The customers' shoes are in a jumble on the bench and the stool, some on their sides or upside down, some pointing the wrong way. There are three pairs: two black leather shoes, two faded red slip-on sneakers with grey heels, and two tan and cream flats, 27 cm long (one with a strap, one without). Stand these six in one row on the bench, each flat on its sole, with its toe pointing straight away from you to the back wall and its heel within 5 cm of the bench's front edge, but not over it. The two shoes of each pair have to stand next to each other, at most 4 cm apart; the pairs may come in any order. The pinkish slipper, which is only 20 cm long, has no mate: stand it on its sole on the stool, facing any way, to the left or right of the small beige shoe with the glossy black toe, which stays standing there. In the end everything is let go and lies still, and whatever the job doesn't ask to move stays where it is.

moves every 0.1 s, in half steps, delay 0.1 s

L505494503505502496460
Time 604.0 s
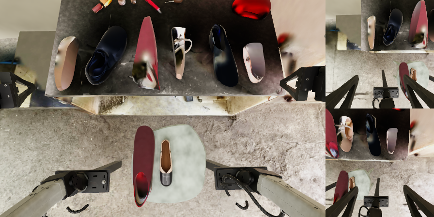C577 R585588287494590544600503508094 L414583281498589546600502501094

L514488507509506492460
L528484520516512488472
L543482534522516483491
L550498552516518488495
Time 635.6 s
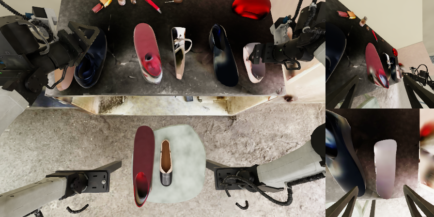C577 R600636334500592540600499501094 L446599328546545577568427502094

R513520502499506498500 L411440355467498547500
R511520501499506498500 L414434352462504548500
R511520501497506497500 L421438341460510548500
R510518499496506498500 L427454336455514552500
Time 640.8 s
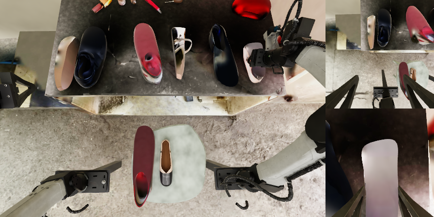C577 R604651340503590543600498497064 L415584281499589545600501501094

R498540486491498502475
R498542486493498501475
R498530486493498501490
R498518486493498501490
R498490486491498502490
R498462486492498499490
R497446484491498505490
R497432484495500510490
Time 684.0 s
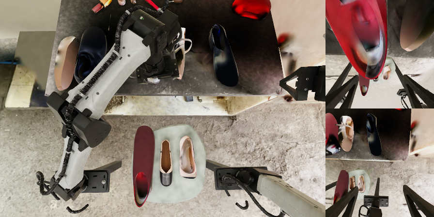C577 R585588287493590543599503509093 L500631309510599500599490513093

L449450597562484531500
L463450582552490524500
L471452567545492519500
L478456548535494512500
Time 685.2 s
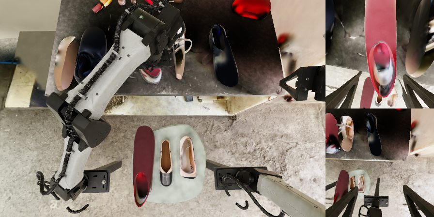C577 R585588287493590543599503509093 L492629324490596527598505520094

L500468506510500496500
L500472503507500496500
L500480500
hold
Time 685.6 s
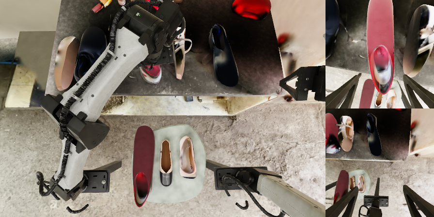C577 R585588287493590543599503509093 L492624325491594533598502520094

L500512497
L500516497
L500516497
L500516497
L500514497
L500514497
L500514497
L500514497
L500512497
L502512499
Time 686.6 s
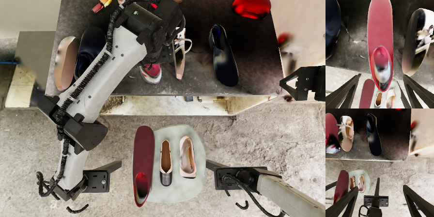C577 R585588287493590544599503509093 L492623325491594534598502520094

L502510499
L502510499
L501524502
L500538503
L499564508
L500568518
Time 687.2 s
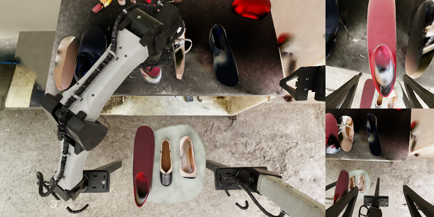C577 R585588287493590544599503509093 L491630324489595530598505520094

L504548526509500492500
L509524535514502488500
L509504535514502488500
L505498533514500488500
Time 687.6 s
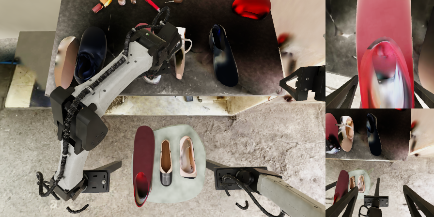C577 R585588287493590544599503509093 L491644324487595527598508519094

L502494527511500491500
L500492524509498492500
L498492523508498493500
L497492521508498493500
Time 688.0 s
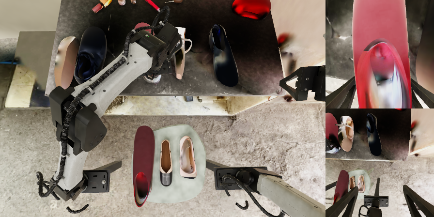C577 R585588287493590544599503509093 L492644325489595529598506518094

L496492520506498495500
L496494520506498495500
L494492518506498495460
L495494515505498496460
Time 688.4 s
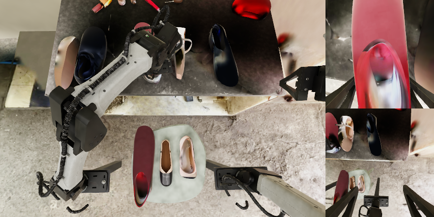C577 R585588287493590544599503509093 L493644326490595531598504518087

L492496512503498497475
L495496510503498497476
L495494510503498497476
L495478507
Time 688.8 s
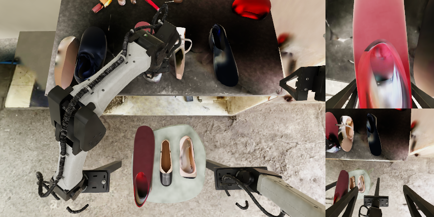C577 R585588287493590544599503509093 L493644327491595531598503519079

L495462507
L497436505
L497410505
L500418500505492493490
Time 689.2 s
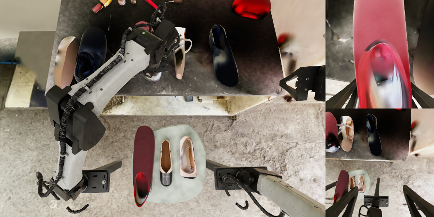C577 R585588287493590544599503509093 L492641327492595530598502519079

L505444490505486488490
L499482480501484492490
L498486486503484492490
L506450498513498491490
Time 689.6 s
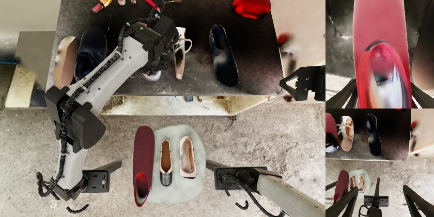C577 R585588287493590544599503509093 L491641326492596527597502523079

L506428492510512494490
L508416491509522498490
L509408492507532499490
L509408495508530501490
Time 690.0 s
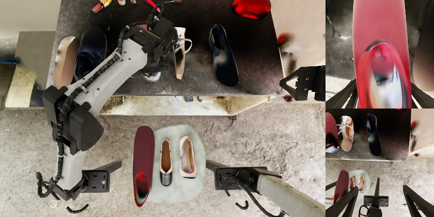C577 R585588287493590544599503509093 L491642326493596528598502520079

L509408498510526499490
L510410499510518496490
L508414501512512495490
L508416503513508494490
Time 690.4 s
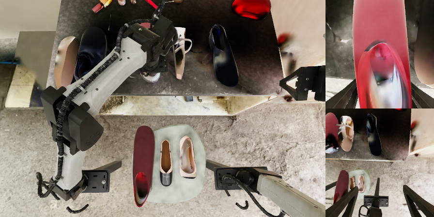C577 R585588287493590544599503509093 L491640325494596526600504509079

L507420505513504494490
L507420505515504493490
L508424506515502493490
L508438506513500494490
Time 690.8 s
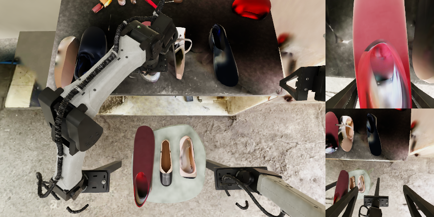C577 R585588287493590544599503509093 L491637324495596527600504506079

L508460506510500496490
L504492502
L499514498
L497520500
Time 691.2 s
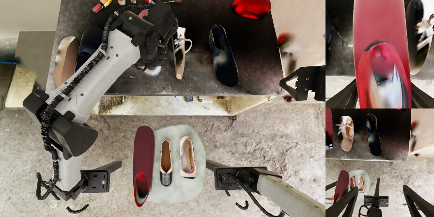C577 R585588287493590544599503509093 L492628326499594533600499506079

L497520500
L499518498
L497518500
L497518500
L499518498
L500516500
L501512502
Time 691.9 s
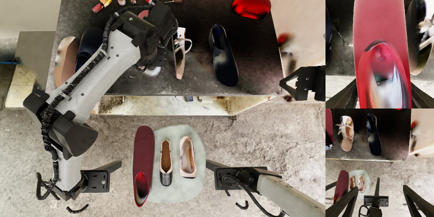C577 R585588287493590544599503509093 L491628325497594533600500507079

L501512502
L501512502
L501512502
L503508503
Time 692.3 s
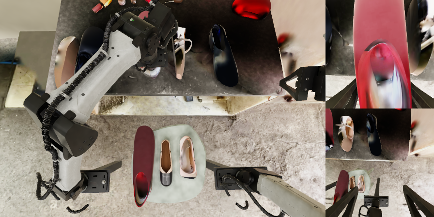C577 R585588287493590544599503509093 L491629325497594533600501507079

L503508503
L503508503
L503506503
L503504503
hold
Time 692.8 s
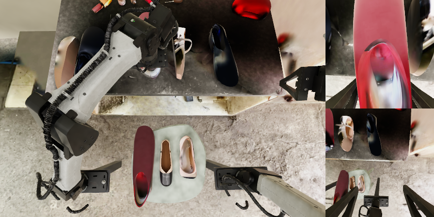C577 R585588287493590544599503509093 L491630325496595532600502506079

L503498503
L503496503
L501496502
hold
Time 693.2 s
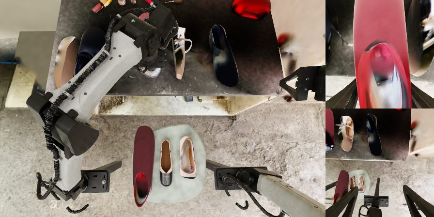C577 R585588287493590544599503509093 L491630325497595532600501506079

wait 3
L503496497
L505496496
L504500489498506501490
L501506483497510503490
L497518484497510503490
L495518488498508501490
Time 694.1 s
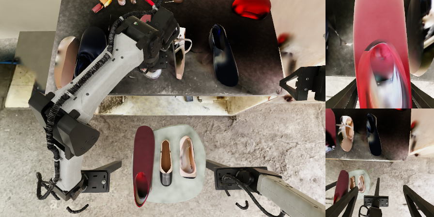C577 R585588287493590544599503509093 L492633324496595531600503505079

L498504494503506497490
L503488500506506495490
L505478503508504493490
L504474502508504493490
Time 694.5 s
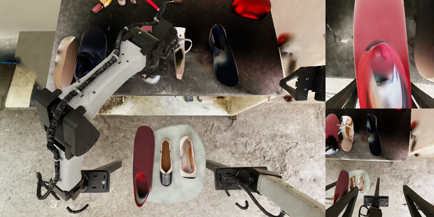C577 R585588287493590544599503509093 L491640323494596528600505504079

L502478499505504493490
L500482497505504493490
L499476493503504495490
L496472490502504496490
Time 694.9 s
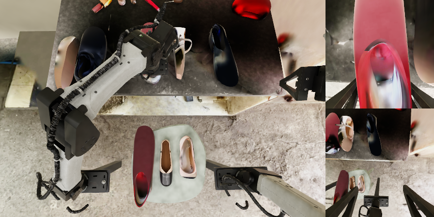C577 R585588287493590544599503509093 L492642324495595531600504504079

L497468487499504496490
L497466487499506496490
L497466487499506496490
L497466487499504496490
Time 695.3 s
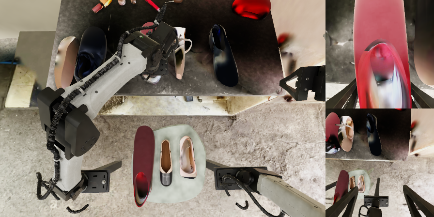C577 R585588287493590544599503509093 L492643324495595531600504504079

L497466487499504496490
L498470489
L499478493
L499492496
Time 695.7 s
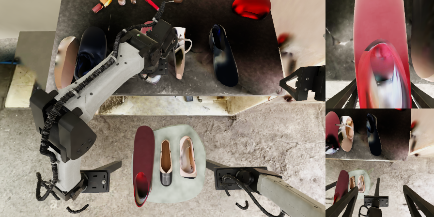C577 R585588287493590544599503509093 L492639323497595532600502502079

L497504497
L499508498
L500506500
L500506500
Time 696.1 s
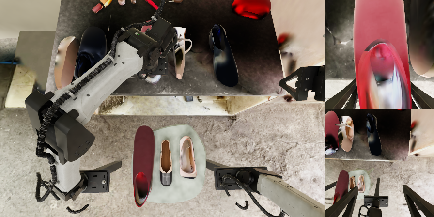C577 R585588287493590544599503509093 L492638322498595531600502501079

L501506502
L501506502
L501506502
L500506503
L500504503
L500504503
L501504502
L501504502
L501504502
L500504503
L500504503
L501504502
L502520499503500500490
L502536499
L500546500506500500490
L501534504508498501490
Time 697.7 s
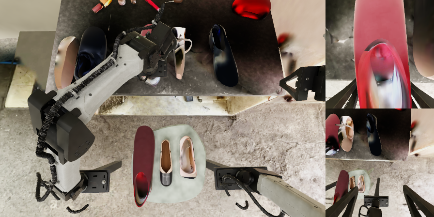C577 R585588287493590544599503509093 L491642322497595531600503501079

L502520499
L502512493
L502512493
L502510493
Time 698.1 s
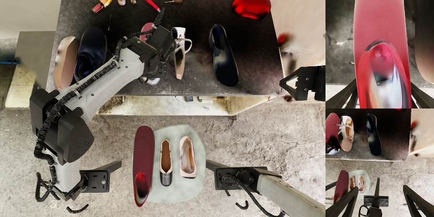C577 R585588287493590544599503509093 L491644323497594533600503502079

L502510493
L502510493500500500517
L502510493500500500517
L502510496500500500514
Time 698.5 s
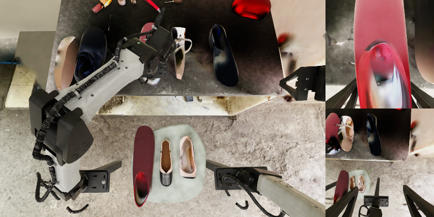C577 R585588287493590544599503509093 L491644323497594535600503502087

L499510493
L498510491
L496510493
L496494490
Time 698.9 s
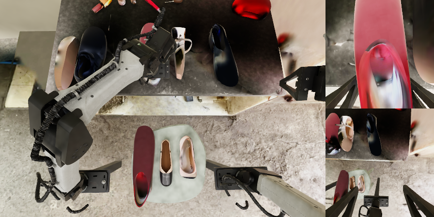C577 R585588287493590544599503509093 L492644323498593536600502502093

L495478485
L496448480
L496416474
L500388482497504500500
L506368492500508497500
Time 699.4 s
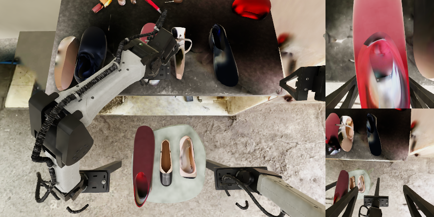C577 R585588287493590544599503509093 L493641321497594533600503501093

L520378501506514492500
L532402504512520490500
L549434495519512497484
L567442492530500504484
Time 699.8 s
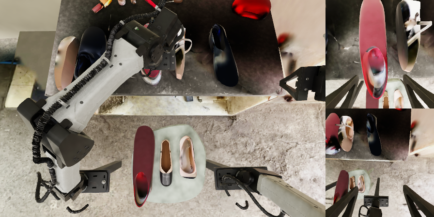C577 R585588287493590544599503509093 L497627323502592540600499498090

L585440500548486503491
L592444515564472503500
L578476535564470492500
L563504554562472480500
